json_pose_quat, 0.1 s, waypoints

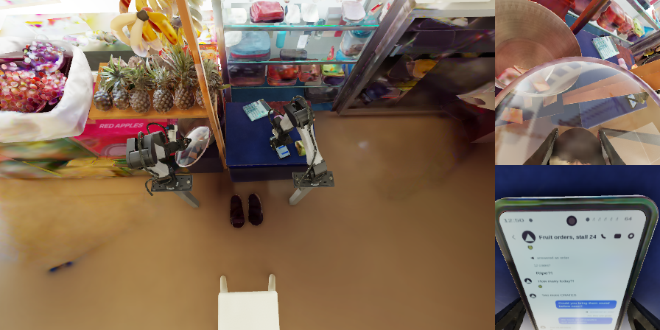R 288 -243 73, -1 -1 -100, 38 -93 0, 93. L 243 304 283, 59 -57 -57, -19 -78 59, 40. Camera -338 -14 1498, 33 -1 -94, -3 -100 0
{"right": {"position": [0.288, -0.243, 0.073], "rotation": [0.004, 0.981, 0.193, -0.008], "gripper": 0.093}, "left": {"position": [0.243, 0.304, 0.283], "rotation": [0.329, 0.885, 0.018, 0.329], "gripper": 0.040}}

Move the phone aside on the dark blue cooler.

{"right": {"position": [0.288, -0.244, 0.078], "rotation": [0.007, 0.981, 0.192, -0.010]}, "left": {"position": [0.243, 0.304, 0.284], "rotation": [0.331, 0.885, 0.019, 0.326], "gripper": 0.000}}
